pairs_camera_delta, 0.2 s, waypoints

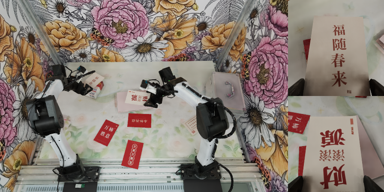R 19 12 978, -69 31 66, 19 -80 57, 90. L -354 -61 1055, 40 -1 92, 83 43 -36, 89. Camera 966, 0 -54 -84

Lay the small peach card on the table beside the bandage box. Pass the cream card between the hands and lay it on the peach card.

R: position x=+0 y=-1 z=+0 rotation rx=+0.4 ry=-0.2 rz=+0.3 grip=-4 | L: position x=-67 y=-38 z=-10 rotation rx=+5.6 ry=-3.2 rz=-3.8 grip=-3
